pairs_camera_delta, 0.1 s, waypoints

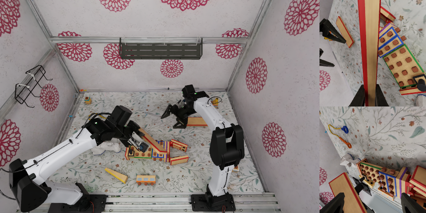R 50 80 860, -65 48 59, 73 60 32, 86. L -86 139 760, 56 27 79, -51 85 7, 15. Camera 890, -1 -63 -77

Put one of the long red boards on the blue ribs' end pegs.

R: position x=+42 y=-8 z=+38 rotation rx=-8.7 ry=+13.8 rz=+7.2 grip=+1 | L: position x=+20 y=-30 z=+40 rotation rx=-8.0 ry=-9.8 rz=-7.2 grip=-15
